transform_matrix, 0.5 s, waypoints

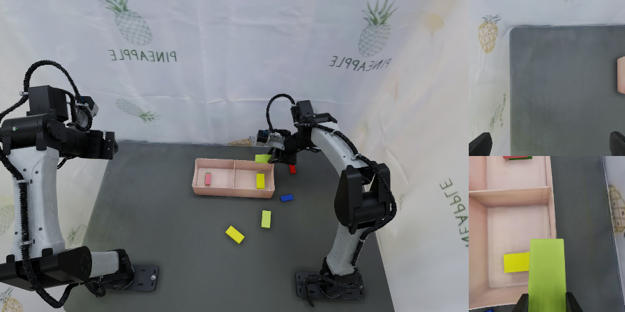R 376 -133 123, 5 54 -84, 100 -8 1, 28. L 275 353 307, 46 -1 -89, -1 -100 1, 93. Camera -117 -14 926, 52 1 -85, 4 -100 2
right matrix: 0.064 0.997 0.050 0.376 0.838 -0.081 0.540 -0.133 0.543 0.007 -0.840 0.123; gripper: 0.028
left matrix: 0.886 -0.011 0.463 0.275 -0.005 -1.000 -0.014 0.353 0.463 0.010 -0.886 0.307; gripper: 0.093

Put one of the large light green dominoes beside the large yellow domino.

right matrix: 0.004 0.999 0.035 0.353 0.864 -0.021 0.504 -0.081 0.504 0.028 -0.863 0.078; gripper: 0.000
left matrix: 0.886 -0.012 0.464 0.275 -0.006 -1.000 -0.015 0.353 0.464 0.010 -0.886 0.307; gripper: 0.094
